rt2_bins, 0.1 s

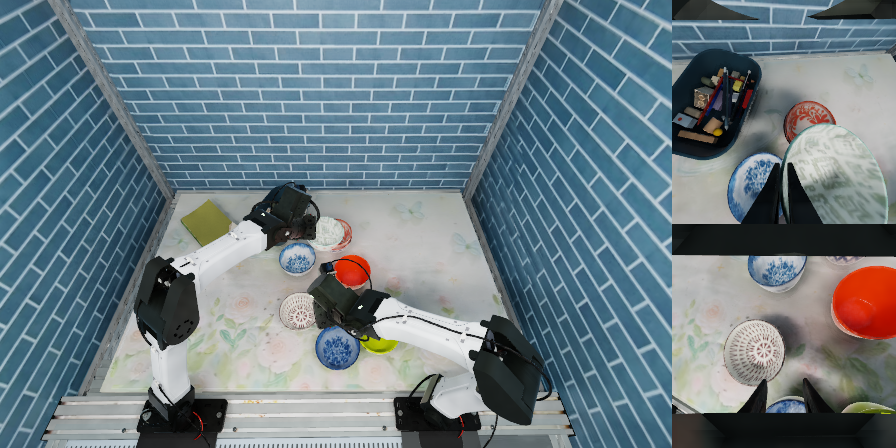R 227 -37 113, 47 32 -82, 34 -93 -16, 40. L 455 19 166, 64 -24 -73, -18 -97 15, 9. Camera -127 -58 883, 64 -1 -77, -1 -100 0

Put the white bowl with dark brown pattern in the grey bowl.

0 128 128 128 128 128 128 146 130 126 127 128 128 128 255
